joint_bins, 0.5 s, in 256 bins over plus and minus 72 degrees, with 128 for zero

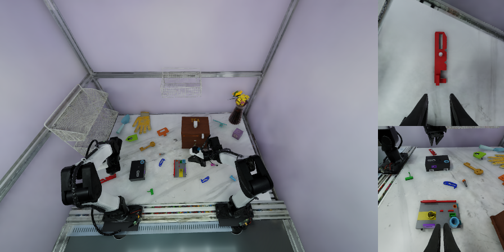R joints 17 93 43 -7 -61 -54, 262 -67 111, 0 92 -40, 100 0 0, 3. L joints 10 90 56 -64 -24 -107, 216 407 77, -18 38 -91, 90 43 0, 28. Camera -109 -49 904, 63 -2 -78, -3 -100 0

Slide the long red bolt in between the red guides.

128 128 128 128 128 128 7 131 131 119 141 128 132 78
